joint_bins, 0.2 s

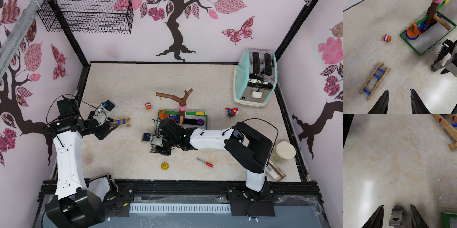R joints 59 111 60 1 -22 -23, 189 125 44, 0 70 -71, 100 0 -1, 38. L joints 21 62 55 -63 40 59, 239 278 198, 50 -50 -71, -71 -70 0, 31. Camera -120 42 918, 49 0 -87, 0 -100 0

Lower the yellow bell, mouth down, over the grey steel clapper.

127 118 126 114 128 131 107 128 128 128 128 128 128 86
